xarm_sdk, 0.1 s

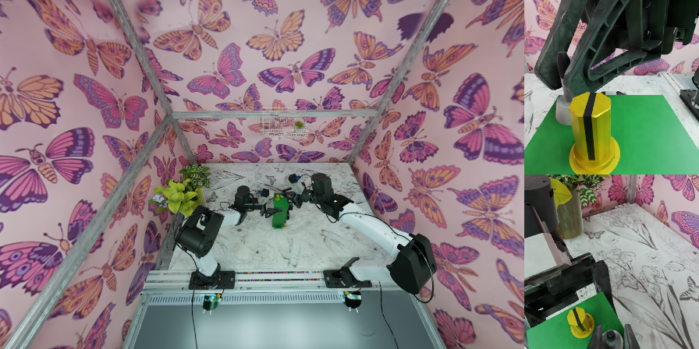R 309 -26 254, 43 80 -42, 88 -48 -1, 17. L 288 -4 192, 3 -100 -7, -100 -3 -1, 72. Camera -114 77 889, 65 0 -76, -1 -100 0
right.set_servo_cartesian([309.4, -26.2, 253.9, -178.7, -65.1, 60.3])
right.set_gripper_position(160)
left.set_servo_cartesian([287.9, -3.6, 192.4, -173.9, -86.1, -94.2])
left.set_gripper_position(664)

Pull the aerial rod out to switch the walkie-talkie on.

right.set_servo_cartesian([310.1, -26.3, 257.6, -179.2, -65.5, 60.7])
right.set_gripper_position(168)
left.set_servo_cartesian([287.9, -3.6, 192.4, -174.1, -86.0, -93.9])
left.set_gripper_position(603)
